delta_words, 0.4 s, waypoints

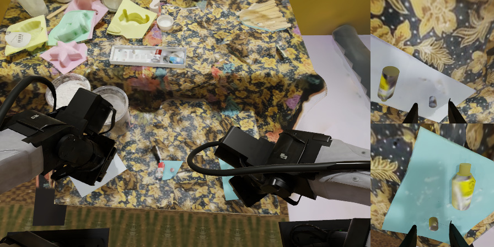R 157 543 68, 2 100 -1, 84 -1 55, 36. L -183 540 120, 4 100 7, 37 -8 93, 33. Camera 562, 2 92 39, 100 -2 0

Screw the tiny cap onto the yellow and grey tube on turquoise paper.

R left 1 down 4 away 1 tipaway 0 close 13 L right 1 down 5 near 1 tipaway 0 close 12
